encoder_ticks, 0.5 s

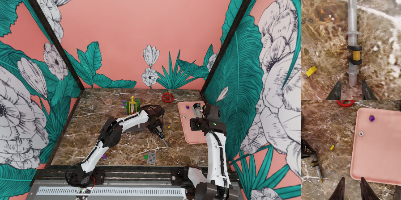R joints -13 61 65 -61 -13 -19, 266 -329 222, 56 10 -82, 16 -99 -1, 25. L joints -51 139 119 -57 17 99, 294 -132 28, -9 -35 -93, -49 83 -26, 34. Camera -122 -60 910, 63 -1 -78, 1 -100 2
1904,2745,2785,1359,1905,1837,25,1469,3633,3398,1405,2237,3175,34

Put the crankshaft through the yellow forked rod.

1904,2745,2785,1360,1905,1837,25,1465,3637,3383,1420,2234,3167,33
